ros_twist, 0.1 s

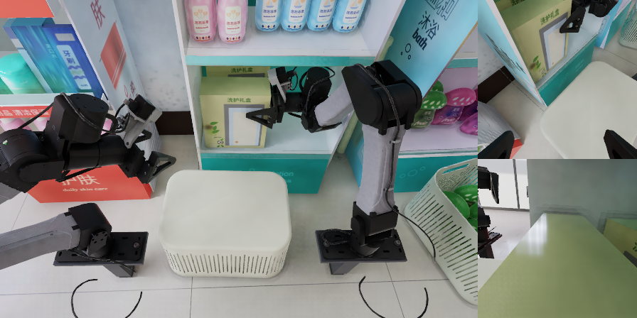R 357 -50 169, -1 100 2, 100 1 6, 90. L 145 160 233, 53 -61 -59, -76 -65 -1, 92. Camera -245 -2 724, 59 -2 -81, -2 -100 2

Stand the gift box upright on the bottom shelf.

right_twist: {linear: {x: -0.002, y: 0.001, z: -0.003}, angular: {x: -0.03, y: 0.03, z: 0.02}}
right_gripper: {position: 0.092}
left_twist: {linear: {x: 0.000, y: 0.000, z: 0.000}, angular: {x: 0.00, y: 0.00, z: 0.00}}
left_gripper: {position: 0.092}
